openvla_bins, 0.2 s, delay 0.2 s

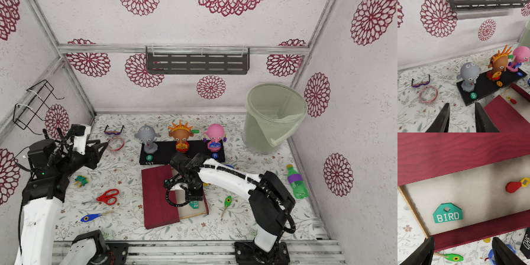R -23 239 834, -7 54 84, -1 -84 54, 70. L -352 41 719, 36 -45 82, 92 30 -25, 29. Camera 887, 1 -64 -77

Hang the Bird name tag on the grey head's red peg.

126 131 130 125 127 123 188 128 128 128 128 128 128 80
